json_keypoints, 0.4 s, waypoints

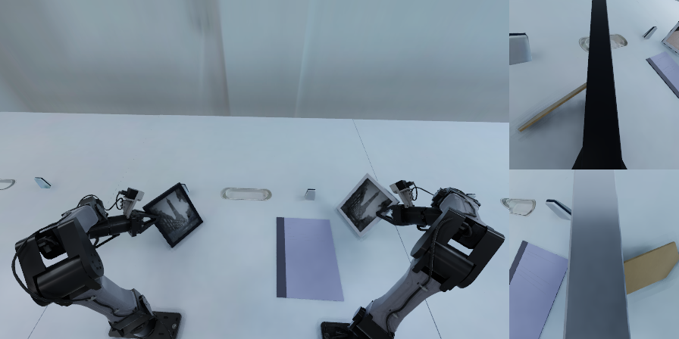R 358 -450 120, 46 59 -66, 37 -81 -46, 14. L 295 348 131, 53 -70 -47, -55 -71 43, 14. Camera -105 -30 828, 68 5 -73, 5 -100 -1
{"right": {"points": [302.0, -519.9, 199.3, 351.5, -436.0, 127.3, 363.8, -463.1, 111.9]}, "left": {"points": [230.7, 432.5, 187.3, 285.5, 336.3, 138.2, 304.1, 360.2, 123.6]}}

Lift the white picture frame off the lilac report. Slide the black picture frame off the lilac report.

{"right": {"points": [303.2, -527.4, 191.9, 360.0, -451.7, 117.4, 367.5, -468.2, 109.0]}, "left": {"points": [231.2, 436.7, 184.4, 291.1, 345.8, 133.0, 302.2, 360.1, 124.4]}}
